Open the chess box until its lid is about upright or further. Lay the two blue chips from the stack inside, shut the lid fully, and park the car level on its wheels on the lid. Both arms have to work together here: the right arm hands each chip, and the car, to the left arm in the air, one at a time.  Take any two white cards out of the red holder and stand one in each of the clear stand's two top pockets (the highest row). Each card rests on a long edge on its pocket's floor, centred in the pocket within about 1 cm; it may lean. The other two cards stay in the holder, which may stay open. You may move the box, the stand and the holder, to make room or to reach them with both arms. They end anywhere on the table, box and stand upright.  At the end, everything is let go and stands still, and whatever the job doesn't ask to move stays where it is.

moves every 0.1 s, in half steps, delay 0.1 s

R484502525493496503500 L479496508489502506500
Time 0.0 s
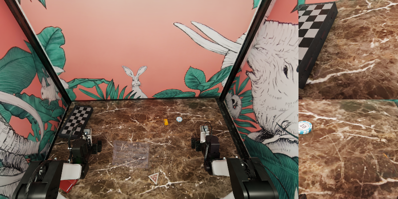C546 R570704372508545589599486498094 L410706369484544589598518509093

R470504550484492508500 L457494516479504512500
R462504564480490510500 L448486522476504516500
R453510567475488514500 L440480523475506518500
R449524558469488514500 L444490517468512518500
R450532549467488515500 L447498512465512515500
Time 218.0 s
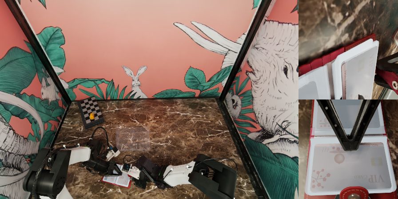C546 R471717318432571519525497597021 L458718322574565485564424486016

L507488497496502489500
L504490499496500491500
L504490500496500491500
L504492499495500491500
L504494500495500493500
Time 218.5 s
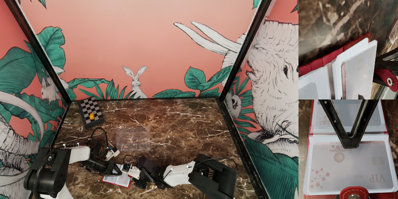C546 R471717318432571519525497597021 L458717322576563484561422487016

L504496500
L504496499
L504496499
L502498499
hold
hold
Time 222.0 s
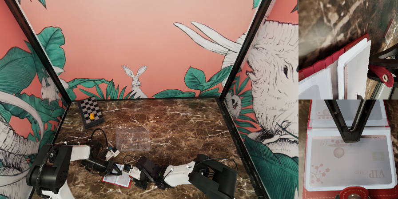C546 R472718318434572519525498597021 L458717323579560483559420489011

R492492501 L498498501
R492492501
R492492501 L496498500505502502500
R493492503 L496498500505502502500
R492492501 L494498500503502503489
R492492501 L494500500503502503489
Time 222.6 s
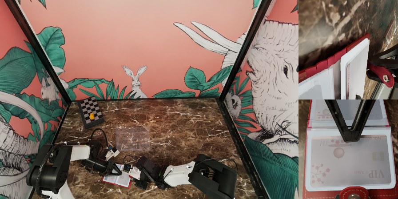C546 R472718318434572519525498597021 L458718323578560484559420490004

R492492501 L496498500
R492492501 L496500500
R492492501 L494500500
R493492503 L494502500
R493492503 L494502500
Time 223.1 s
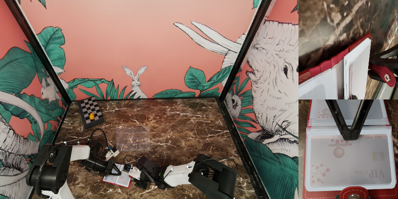C546 R472718318434572519525498597021 L458718323578560484559420488003

R492492501 L494502500
R492492501 L494502500
R492492501 L496502500
R492492501 L496502500
R493492503 L497502499
R493492503
R492492501
R492492501
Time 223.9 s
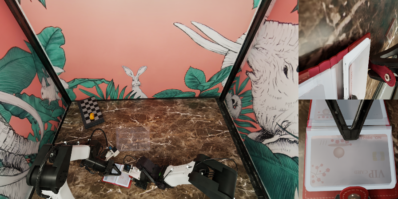C546 R472718318434572519525498597021 L458718323578560483559420487003

R492492501
R492492501
R493492503
R493492503
R492492501 L499500498501500502514
R492492501 L499498498501500502507
R493492503 L501498497
R496494501 L502496499
R497494503 L502494499
R499494503 L500494500
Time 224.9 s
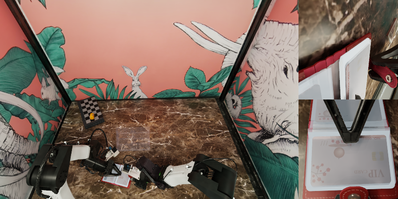C546 R472718318433572519525498597021 L458718322578561483559421488010

R496494501 L498494501
R498494501 L498494501
R499494503 L498494501502500499490
R498494501 L498496501502500499490
R497496503 L500496500
R497496503 L500496500
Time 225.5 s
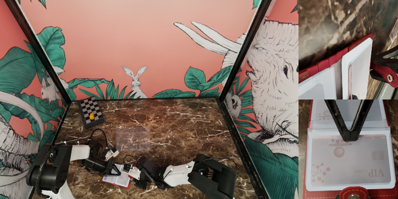C546 R472718318433572519525498597021 L457718322577561483560421488004

R499496503 L498498501
R499496503
R498496501
R498496501
R499496503
R499496503
R499496503
R499496503
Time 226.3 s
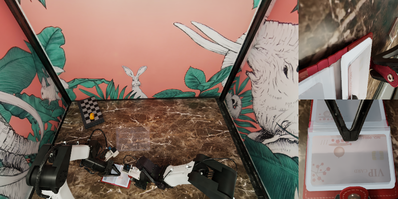C546 R472718318432571518525499597021 L457718322577561483560421488004

R500496504
R500498504
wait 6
L503498501502500499514
L504496500502500499506
L504494500
L504496500
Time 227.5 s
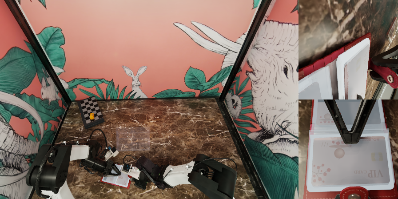C546 R471717318432571518524498597021 L457718322578560483559420488009

L503496501
L501496502
L498496501
L498496501
L498496501501500502491
L498498501501502502491
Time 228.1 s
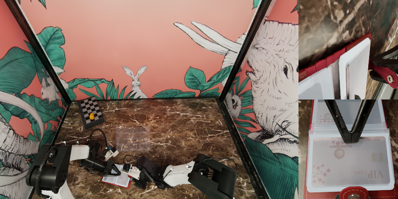C546 R471717318432571518524498597021 L457718322578560483559420488004

hold
L496500501
L496500501
L496502501
L496502501
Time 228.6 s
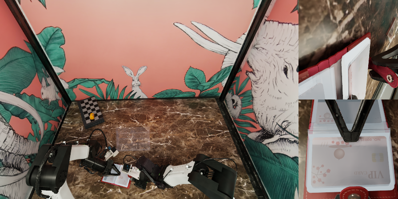C546 R471717318432571518524498597021 L457717322578560483559420487003

L496502501
L496502501
L496502501
L496504501
L496504501
L496504501
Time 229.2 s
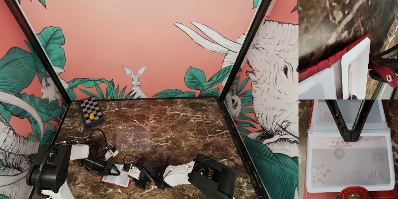C546 R471717318432571518525499597021 L457717323578560483559420487003

L496502500
L497502499
L497502499
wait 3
L500502500501500502514
L500500500501500502507
L502498499
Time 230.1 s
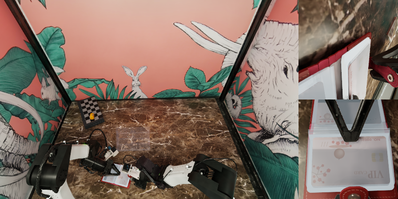C546 R471717318432571518525499597021 L456718323577561483560421487012

L504494500
L504492500
L504492500
L504492500
L503492501
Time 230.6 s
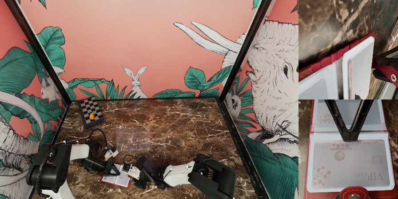C546 R471717318432571518525499597021 L456718323577562483560421487009

L503492501500498496490
L503494501500498496490
L501494502
L500496500
hold
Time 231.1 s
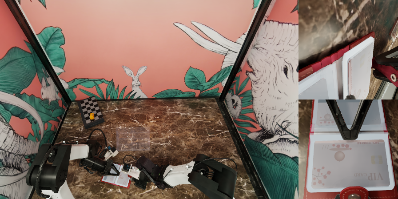C546 R471717318432571518525499597021 L456718323577562483561421487000

L502498499
hold
hold
hold
hold
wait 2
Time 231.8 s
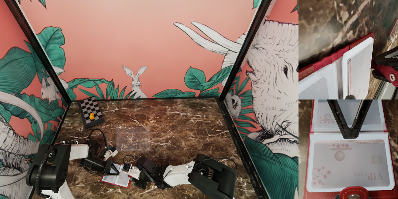C546 R471717318432571518525499597021 L456718323577561484560421487000

hold
hold
hold
L499504498
L499504498
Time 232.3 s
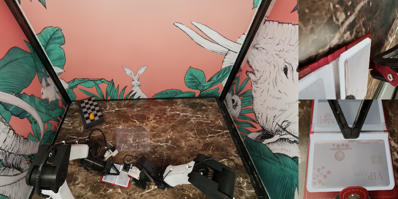C546 R471717318432571518525499597021 L456717323578560484559420487000

L499502496500500506516
L499500496501500513516
L499498496502500516512
L498496501504500522500
L497498499503500525500
L495502498503500525500
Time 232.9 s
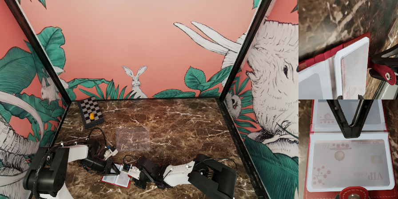C546 R471717318432571518525499597021 L456716323575565485563424485015

L495508498501498521500
L496514500499498515500
L500514500501500513500
L503512503502500510500
L505510502502500510500
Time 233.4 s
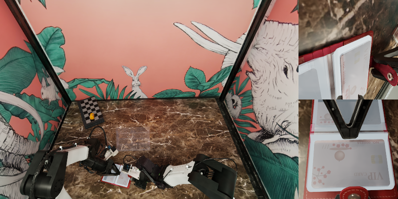C546 R471717318432571518525499597021 L456716322571568485567427486015

L505510502501500508500
L503508503501500508500
L501508504503500507500
L499508503503500507500
L499508503503500507500
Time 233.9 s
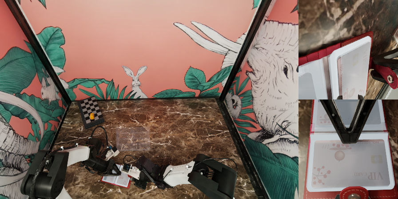C546 R471717318432571518525499597021 L457716322571569485567427486015

L499506503503500507500
L500506504503500507500
L500506504503500507500
L497504503
L499500503
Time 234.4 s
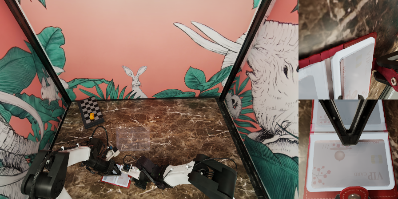C546 R471717318432571518525499597021 L457717322569571485569429486015

hold
hold
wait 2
L502502499
L504502499
hold
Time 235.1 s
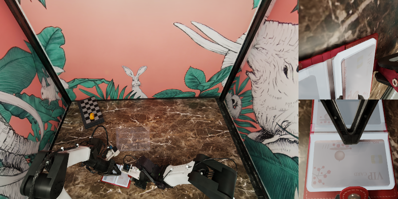C546 R471717318432571518525498597021 L457717323568572486570430485015

hold
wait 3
L502502499
L504502499
L506502500
L508502499
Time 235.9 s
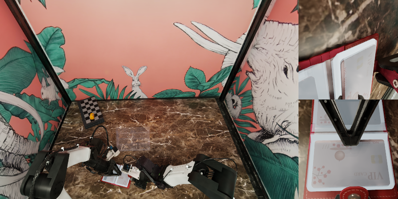C546 R471717318432571518525498597021 L457718322568572486570431485015

L510500498
L510498498
L510498498
L508498499
L508496499
